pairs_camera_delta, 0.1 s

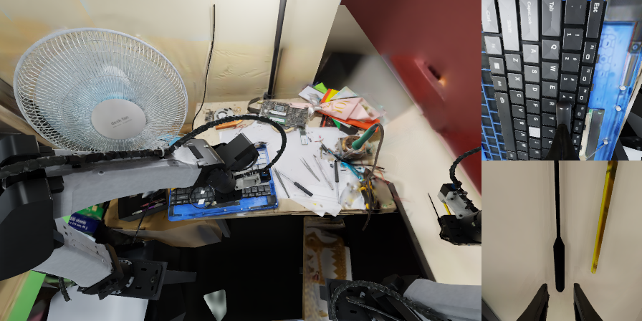R 548 197 526, 23 50 83, 97 -7 -23, 27. L -23 84 597, 18 32 93, 16 92 -35, 0. Camera 590, -4 -50 -86

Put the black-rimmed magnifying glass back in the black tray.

R: position x=-18 y=-10 z=-31 rotation rx=-1.6 ry=-1.8 rz=+1.6 grip=+1 | L: position x=-2 y=+8 z=+6 rotation rx=-0.7 ry=-1.1 rz=+0.7
